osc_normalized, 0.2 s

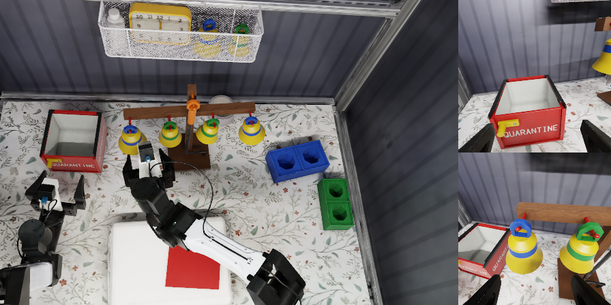R 439 71 243, 94 21 -28, 21 -98 -1, 75. L 415 289 159, 99 -13 0, -13 -99 -7, 92. Camera 2 -2 1205, 42 -13 -90, -6 -99 12

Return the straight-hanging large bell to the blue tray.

[0.014, 0.035, 0.011, -0.006, 0.013, 0.010, -0.64, 0.000, 0.000, 0.000, 0.000, 0.000, 0.000, -1.00]
